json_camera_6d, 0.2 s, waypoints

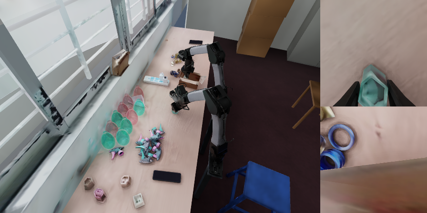R 240 -263 1468, 8 64 77, 88 31 -35, 7. L 112 11 1236, -26 28 92, 84 -40 36, 44. Camera 949, 0 -69 -73
{"right": {"position": [0.240, -0.263, 1.468], "rotation": [0.460, -0.705, 0.540, 0.884, 0.309, -0.350], "gripper": 0.007}, "left": {"position": [0.112, 0.011, 1.236], "rotation": [-0.472, -0.873, 0.128, 0.842, -0.402, 0.360], "gripper": 0.044}}

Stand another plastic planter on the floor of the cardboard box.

{"right": {"position": [0.240, -0.262, 1.467], "rotation": [0.460, -0.700, 0.547, 0.885, 0.308, -0.350], "gripper": 0.021}, "left": {"position": [0.114, 0.012, 1.235], "rotation": [-0.473, -0.871, 0.132, 0.842, -0.403, 0.360], "gripper": 0.059}}
